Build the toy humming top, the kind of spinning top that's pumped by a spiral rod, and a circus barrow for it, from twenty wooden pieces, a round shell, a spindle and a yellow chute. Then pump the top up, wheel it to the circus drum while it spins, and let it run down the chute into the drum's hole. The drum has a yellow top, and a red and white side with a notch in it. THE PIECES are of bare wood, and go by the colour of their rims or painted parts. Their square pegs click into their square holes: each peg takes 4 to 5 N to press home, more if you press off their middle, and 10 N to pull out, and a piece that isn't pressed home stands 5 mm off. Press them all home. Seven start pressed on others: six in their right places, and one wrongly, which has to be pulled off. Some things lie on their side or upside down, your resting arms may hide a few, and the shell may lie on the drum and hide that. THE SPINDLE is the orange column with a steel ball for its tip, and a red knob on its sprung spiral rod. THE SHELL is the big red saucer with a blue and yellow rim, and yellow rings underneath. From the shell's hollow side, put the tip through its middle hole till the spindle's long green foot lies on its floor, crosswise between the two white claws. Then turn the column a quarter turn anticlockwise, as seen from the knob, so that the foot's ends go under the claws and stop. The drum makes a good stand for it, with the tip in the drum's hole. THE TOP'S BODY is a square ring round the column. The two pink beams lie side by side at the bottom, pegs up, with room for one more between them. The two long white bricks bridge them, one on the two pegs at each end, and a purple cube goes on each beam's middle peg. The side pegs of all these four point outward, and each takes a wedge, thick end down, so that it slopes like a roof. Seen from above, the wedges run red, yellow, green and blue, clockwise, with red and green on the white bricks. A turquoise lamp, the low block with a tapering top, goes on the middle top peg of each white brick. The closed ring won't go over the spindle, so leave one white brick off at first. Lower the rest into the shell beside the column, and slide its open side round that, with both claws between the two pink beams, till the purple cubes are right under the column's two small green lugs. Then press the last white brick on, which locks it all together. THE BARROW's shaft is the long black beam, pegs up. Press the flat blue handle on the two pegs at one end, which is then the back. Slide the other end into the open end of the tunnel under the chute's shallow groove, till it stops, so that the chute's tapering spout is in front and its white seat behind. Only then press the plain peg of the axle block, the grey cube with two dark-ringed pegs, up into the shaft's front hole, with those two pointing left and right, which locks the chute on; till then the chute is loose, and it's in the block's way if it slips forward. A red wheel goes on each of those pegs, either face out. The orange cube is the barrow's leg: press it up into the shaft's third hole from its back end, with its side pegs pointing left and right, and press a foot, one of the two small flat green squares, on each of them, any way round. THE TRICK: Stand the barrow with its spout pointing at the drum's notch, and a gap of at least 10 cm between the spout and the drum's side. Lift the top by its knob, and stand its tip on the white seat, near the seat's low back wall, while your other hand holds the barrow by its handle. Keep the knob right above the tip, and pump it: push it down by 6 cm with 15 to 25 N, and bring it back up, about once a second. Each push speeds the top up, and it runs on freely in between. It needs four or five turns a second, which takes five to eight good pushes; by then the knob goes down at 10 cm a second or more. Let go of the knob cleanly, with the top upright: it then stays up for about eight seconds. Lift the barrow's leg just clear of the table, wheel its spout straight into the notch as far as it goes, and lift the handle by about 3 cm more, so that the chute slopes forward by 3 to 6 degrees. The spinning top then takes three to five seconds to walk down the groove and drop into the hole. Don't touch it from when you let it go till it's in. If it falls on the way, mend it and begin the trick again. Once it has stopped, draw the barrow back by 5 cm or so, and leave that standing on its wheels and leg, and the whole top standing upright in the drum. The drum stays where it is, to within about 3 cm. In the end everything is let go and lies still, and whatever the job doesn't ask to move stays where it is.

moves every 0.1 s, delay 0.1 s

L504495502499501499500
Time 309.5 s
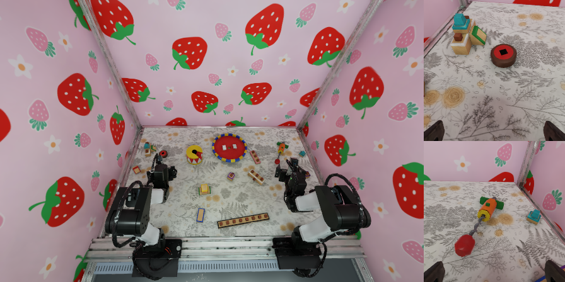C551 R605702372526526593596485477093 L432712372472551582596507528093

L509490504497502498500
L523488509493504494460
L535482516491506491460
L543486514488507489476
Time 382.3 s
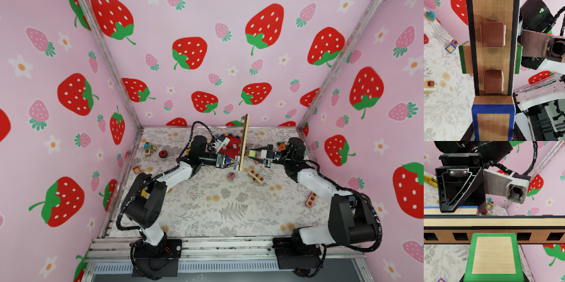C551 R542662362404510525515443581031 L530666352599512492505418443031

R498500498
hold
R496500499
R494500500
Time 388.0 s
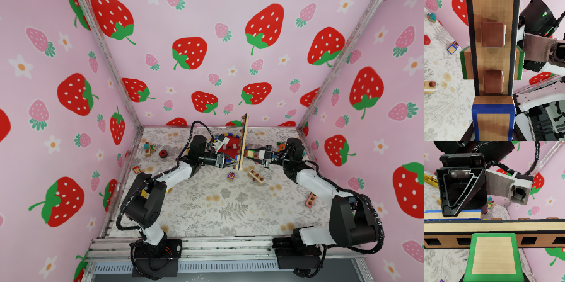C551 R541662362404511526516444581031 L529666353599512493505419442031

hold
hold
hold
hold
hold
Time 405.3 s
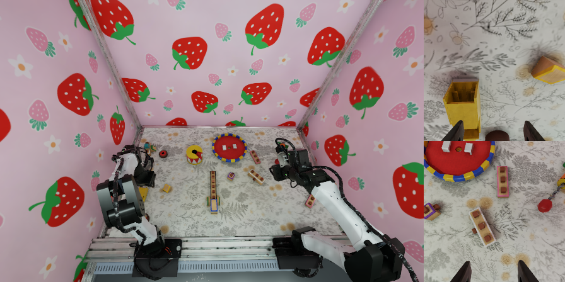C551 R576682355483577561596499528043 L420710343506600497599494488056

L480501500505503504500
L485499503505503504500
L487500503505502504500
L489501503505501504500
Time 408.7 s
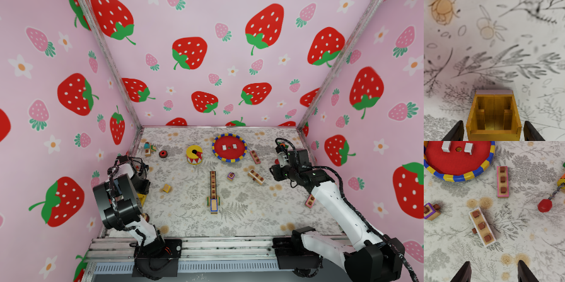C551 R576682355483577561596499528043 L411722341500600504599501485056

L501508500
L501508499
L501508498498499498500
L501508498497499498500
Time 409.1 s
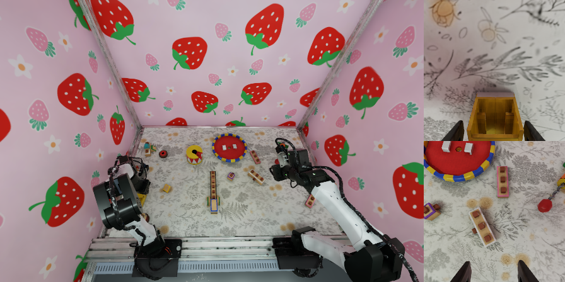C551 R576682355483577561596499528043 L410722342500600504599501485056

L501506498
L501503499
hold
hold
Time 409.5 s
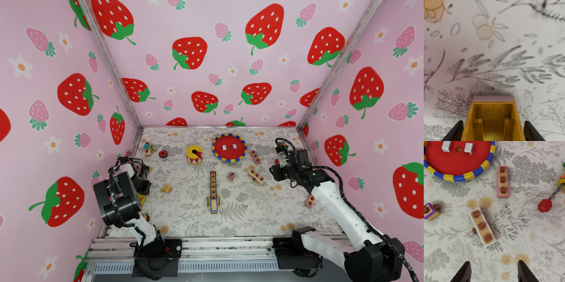C551 R576682355483577561596499528043 L411724341501600502599499485056

hold
L500499500500500500460
L500499500500500500460
L500499500500500500462
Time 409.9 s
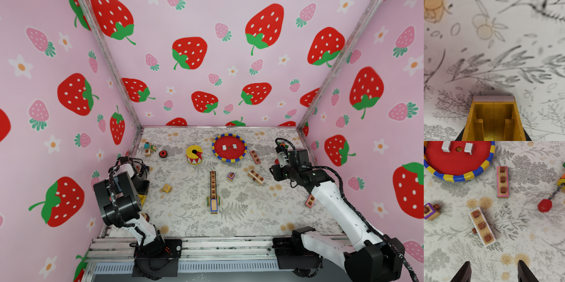C551 R576682355483577561596499528043 L411724341501600502599499485038

L500499500500500500463
L499487502501500500463
L498475504
L497462509502499500490
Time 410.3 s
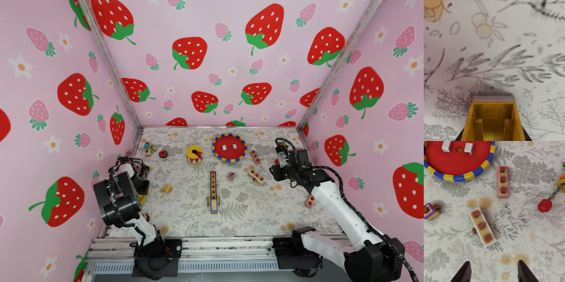C551 R576682355483577561596499528043 L411723341502600501599499485038

L496452514504498501490
L498448514505497501490
L504449515507495499490
L509452517509494497490
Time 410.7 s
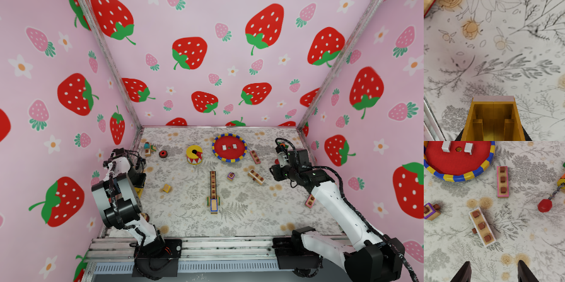C551 R576682355483577561596499528043 L408710347499600506599501488038

L512453519510493495490
L512464515508495496490
R494501507501502504500 L515467522511493494490
R488502513502503507500 L519469527514491493490
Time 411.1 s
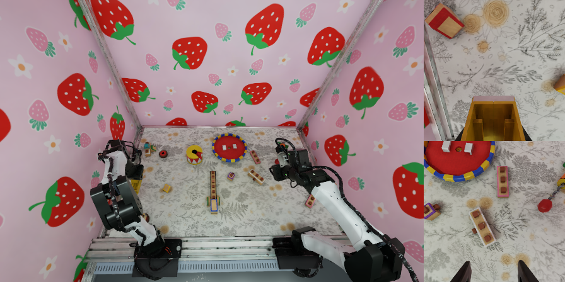C551 R576682355483577561596499528043 L408701351501599512600500494038

R486502516502504508500 L518470528514491493490
R479506522503506513500 L520469535517490491490
R473508527504507517500 L521469541520489490490
R475507524504507516500 L518473537518491491490
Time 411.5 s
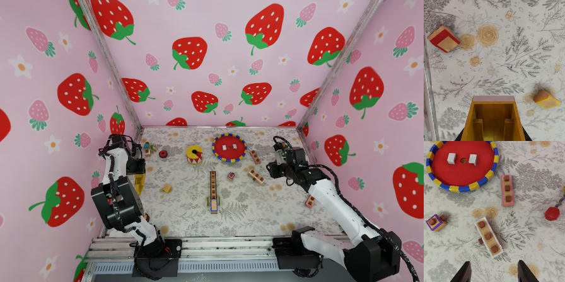C551 R571683360480574564597505525043 L413696358507598521600492504038

R471505526504507519500 L521474542520491490490
R467502528505508522500 L522474547522490488490
R472502523504506519500 L519476541519492490490
R469504522503506521500 L522477544520492487490
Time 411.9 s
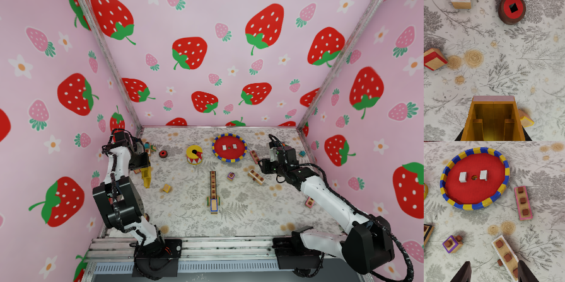C551 R562686367472567568596522519043 L419693368514593535597481514038

R466502522504506524500 L524478546520492485490
R471501518503505520500 L521481540518494487490
R469502516502504522500 L526484541518495485490
R466499517503505524500 L530487542518495482490
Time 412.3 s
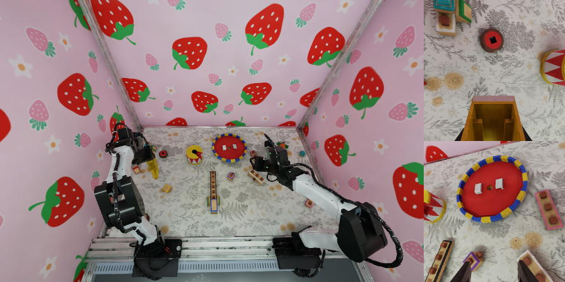C551 R554687372464560571592538514043 L423689377520586548593468519038

R459501515502504528500 L537490544518495478490
R456503513501503530500 L540489545518496475490
R458499510501503531514 L542487543518497473490
R458495509501503532514 L543483540518499472490
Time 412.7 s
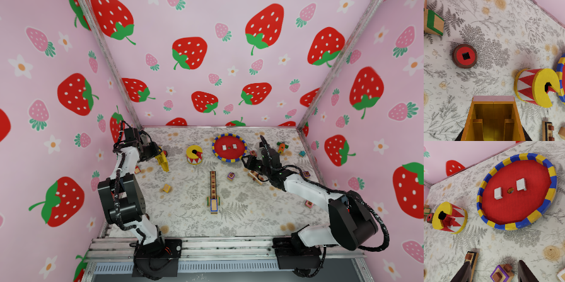C551 R543690374455552572582556512046 L432690385531577557584450521038

R459493505500502532507 L546481535517501472490
R459493503499501532500 L548479532517503471490
R462493499498500532500 L550478526515505471490
R463493496498499532500 L550477521514506470490
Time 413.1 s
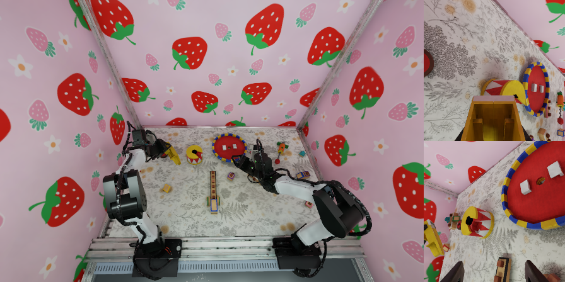C551 R529691375442538572562578508056 L445691393548560564565427519038

R465492492497498532500 L550476515513509471490
R465491490496497531500 L551475510512511471490
R467490488495495531500 L551475503511513472490
R468489486495495531500 L552475497510515472490
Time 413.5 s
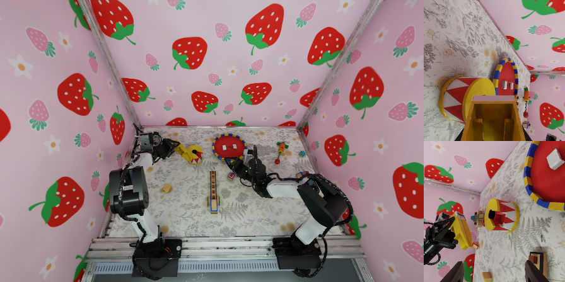C551 R518692371432525569538592504056 L458690396565543563543411516038

R471491483494494530500 L551477490508517473490
R471491480493493530500 L550478485507518474490
R472489481493492529500 L546481479506519477490
R473489482493492527500 L542483476506519479490
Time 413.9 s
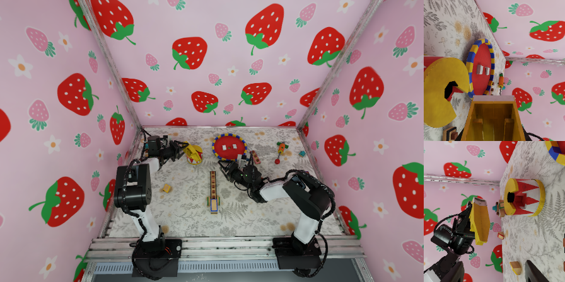C551 R509692366423512563513599497056 L471691392580526555521403515038

R481489487495494520500 L531483481507516485490
R482488498498496514500 L522485485508513490490
R483487507500498510500 L516486488509510493490
R481490512501499507500 L514490488509509495490
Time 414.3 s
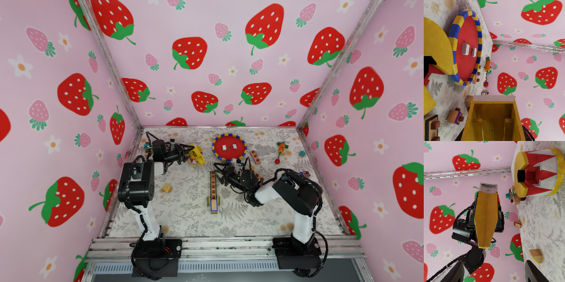C551 R503691364420504559499600492056 L477690389587516547510402515038

R482494510501499505500 L513494488507508496490
R488497506501499503500 L512493490507507497490
R490500506 L509491492508506498490
R491501506 L509490494508505499490
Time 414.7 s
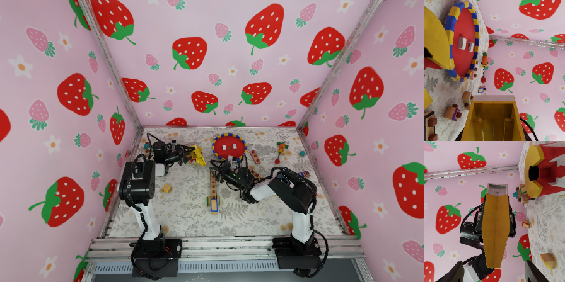C551 R499689366419501559495600492056 L478691387588513545507401515038

R490501508 L508491494508505499490
R490502507 L508492494507505499490
R490504507 L508492494507505500490
R490505507 L507493495506504500490
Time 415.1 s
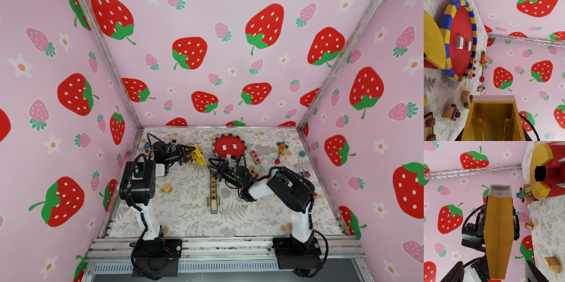C551 R496687367419499558494600494056 L479691387589512543507401512038

R492507505 L504494496505503500490
R494507504 L501495498505501500490
R496507503 L500496500503500500490
R497507502 L499497501
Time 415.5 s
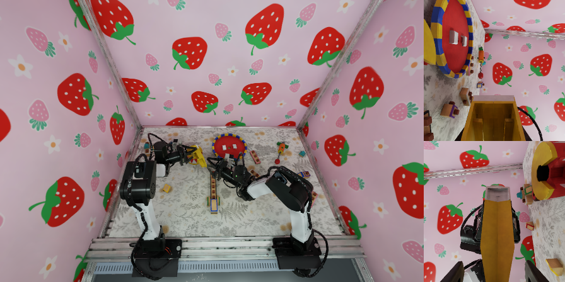C551 R495688368419499558494600493056 L481690386591510541507401509038

R497506502 L499498501
R497506502
R498504502
R499502502
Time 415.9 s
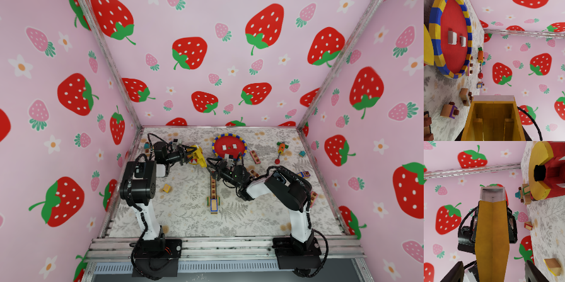C551 R495689368418500558495600493056 L481689386591509541507401508038

hold
hold
hold
hold
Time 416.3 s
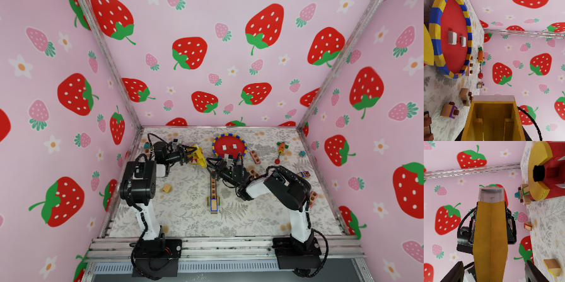C551 R494689369418500558495600493056 L481689386591509541507401508038

R494498505
R489496510500499500500
R484496513
R484498512
R488503508
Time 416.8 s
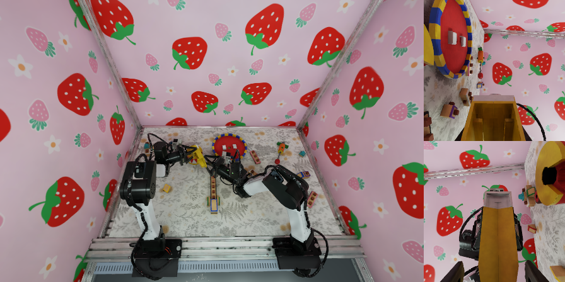C551 R490687373418498558493600494056 L481689386591509541507401508038

R489505505498498498500
R490505504
R490503504
R491503503
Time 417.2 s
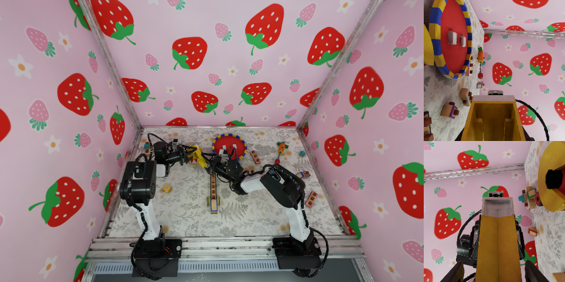C551 R488687375418499558494600493056 L481689386591509541507401508038

R493503501
R493503501
R493502502
R493501502
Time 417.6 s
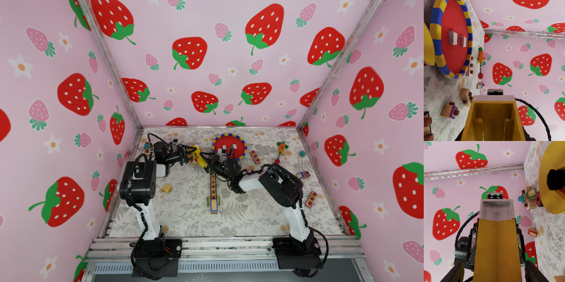C551 R485687376418500557494600493056 L481689386591510541507401508038

R495501501
R497502499
R498502498
R499502498
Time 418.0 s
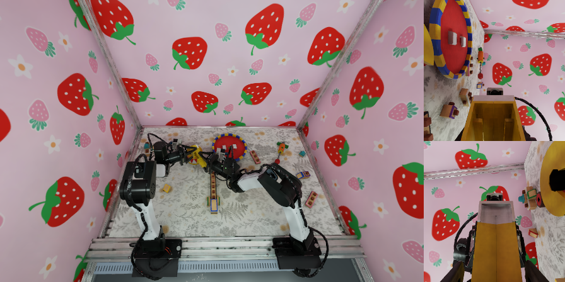C551 R484687377418500557494600493056 L481689386590510541507401508038

R498502498
R499501499
hold
hold
hold
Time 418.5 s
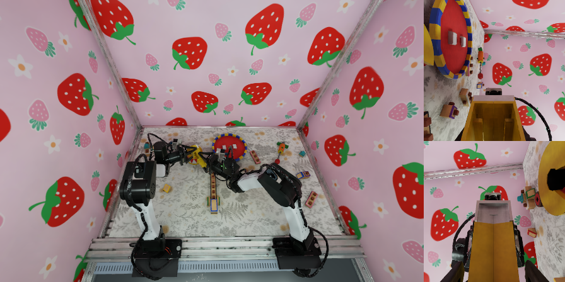C551 R484688377418500557495600492056 L481689386590510541507401508038

hold
R500499500500500501460
R500499500500500501460
R500499500500500500462
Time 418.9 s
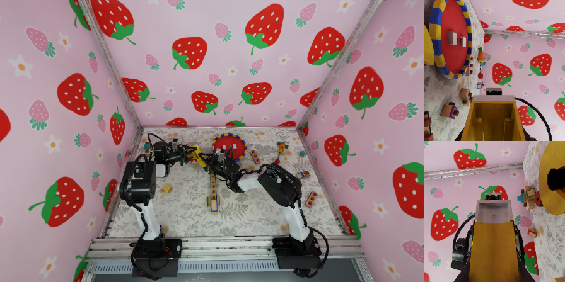C551 R484688377418500557495600492038 L481689386590510541507401508038

R500500499500500500463
R500500500500500500463 L500500501500500500515
R500500500500500500463 L500500501500500500515
L500500501500500500514
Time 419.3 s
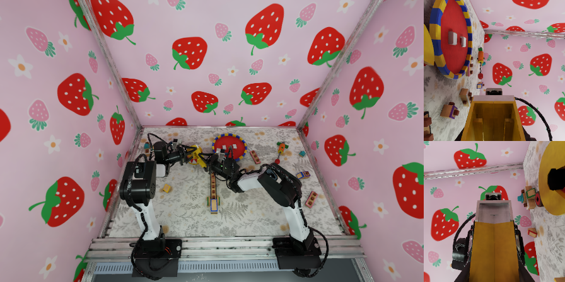C551 R484688377418501557495600492038 L481689386590510541507401508051

hold
R500496499
R500496500
R500496500
R500496500
R500496500 L492499497
R500496500 L485499493
R500496500 L482499490
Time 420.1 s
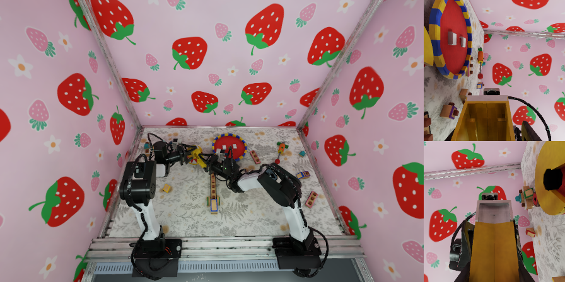C551 R484689377418501557495600491038 L480689386590510542507401508052

R500497500 L482500489
L486502488
L489504487
L491505487
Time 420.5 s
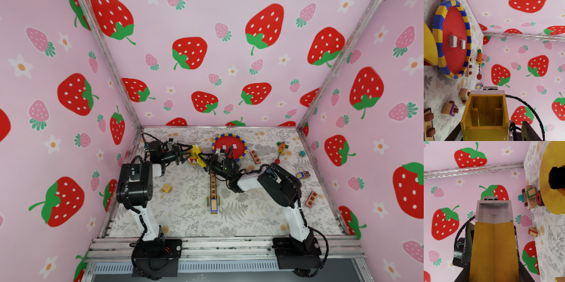C551 R484688377418500557494600492038 L475687385590509543506401508052

L491506487
L491506487
L491506487
L494507488
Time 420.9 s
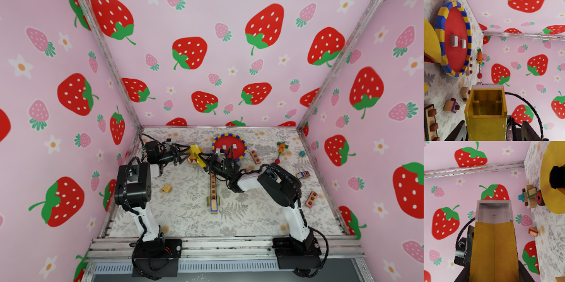C551 R484688376417500556494600492038 L472686384590509543507400507052

L497508489
L499509490
L500509490
L500509491
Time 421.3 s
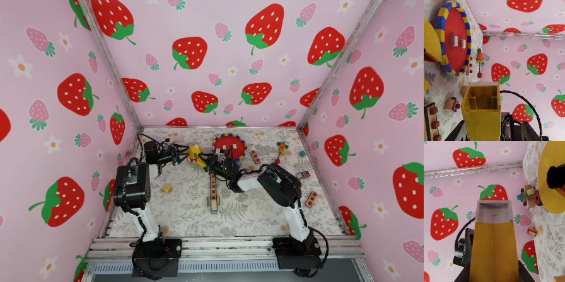C551 R484688376417500556495600492038 L471686384590509542507400506052

L499509491
L499507493
L499504496
L500501498
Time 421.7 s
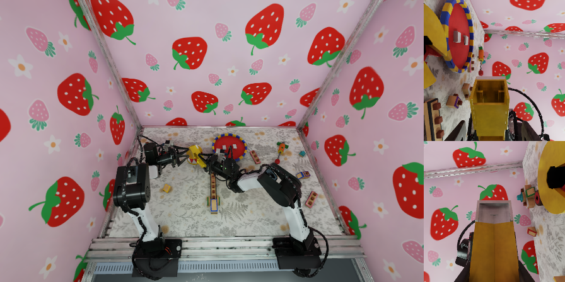C551 R484688376417500556495600492038 L471688382591509541507401508052

hold
hold
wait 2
R506497505502502496490 L493495497
R512495510504504492490 L486491495
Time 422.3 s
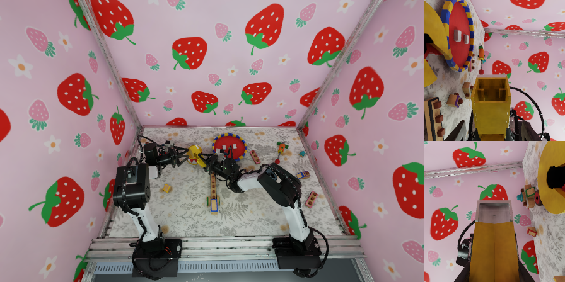C551 R484688376417501556495600492038 L470688381591509541507401508052

R521490516507506486490 L481483491499500501500
R531482521510508482490 L480479489
R536476521511508481490 L503486492492501503500
R536479518511508480490 L525495498487501505500
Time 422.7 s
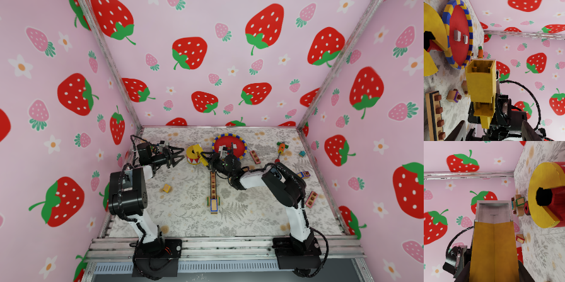C551 R490686382422509561510600498038 L464682378590511543508401509052

R529489512508506482490 L535504501484501505500
R530497508505505480490 L541512500481499508500
R532499507505505479490 L539514500481497510500
R532497506504504481490 L533510501483495511500
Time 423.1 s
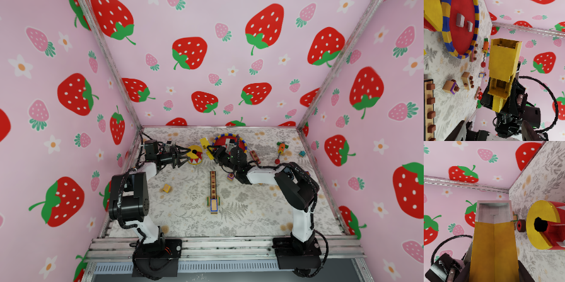C551 R498683386426515566524597504038 L475683376591520537513403522052

R535493505505504481490 L533509497484495512500
R537494503505504479490 L532511495483494514500
R533496501504503481490 L528510494484494513500
R536497499504503480490 L528511490484494515500
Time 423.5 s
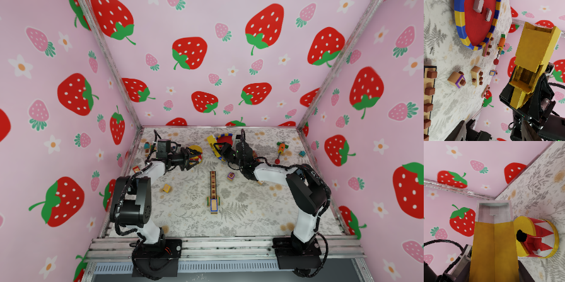C551 R508680389433525570543590509038 L489687371587538532526411537052

R539498498504502479490 L526512486485494516500
R536500496502502481490 L523510487487495515500
R539498495502502479490 L521510483488495517500
R541499492502501478490 L519511481488494519500
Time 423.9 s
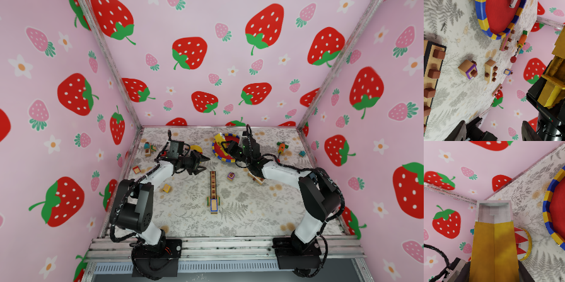C551 R518678389440533573558581511038 L497690365580554526538420547052

R535501491501501480490 L516509483490494517500
R539501489501501479490 L514509478491494518500
R542504486500500477490 L511511476491494521500
R537505486500500480490 L507509481493494518500
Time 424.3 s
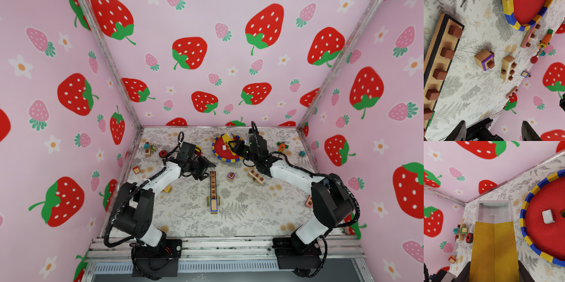C551 R529676388447542574572568513038 L504694356570569521551433554052

R541504483499499480490 L506509478494495519500
R541505480499498479490 L502511477495494521500
R537507481498498481490 L500509480497494519500
R538507478497498480490 L500508478498495520500
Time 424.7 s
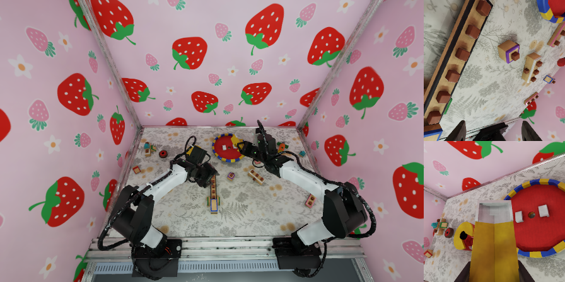C551 R541675384455549574583554515038 L507698346556581516563445556052

R539509475496497479490 L496508479500495521500
R536510475496497480490 L495507482500495520500
R538511472495497480490 L494506481502496520500
R538512469494496479490 L491506482504495521500
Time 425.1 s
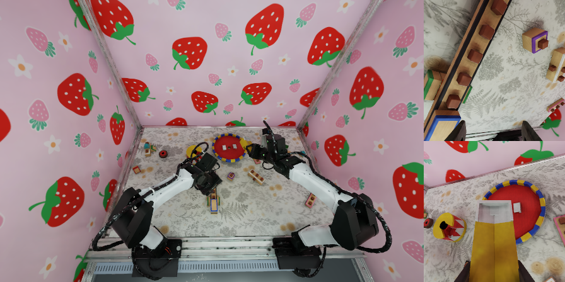C551 R550674379462556573591539517038 L507701337542590514572458555052

R536514469494496480490 L491505484504496520500
R537514466493496480490 L489505485506496521500
R537516464493495480490 L487505486507496521500
R535517464492495481490 L487504487508496520500
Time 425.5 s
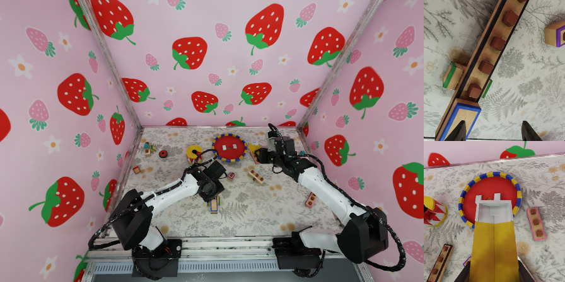C551 R561674371470564571595522520038 L506703330526595517580469552052

R535519462491494481490 L486503488510497521500
R534521460490494481490 L483503489512497522500
R528522463491494484490 L484502492511497520500
R523524467491495486490 L483502492513498521500
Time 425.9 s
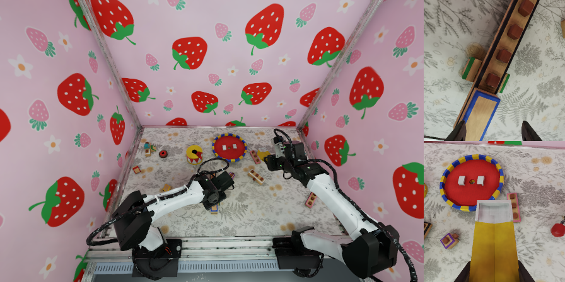C551 R571676362478571567597507524038 L505704323512596524586478546052

R519526471491495489490 L481503492516499522500
R513522479492497492490 L482503491519501524500
R509517485494499495490 L480504492521502524500
R504511489495499497490 L479505495523502524500
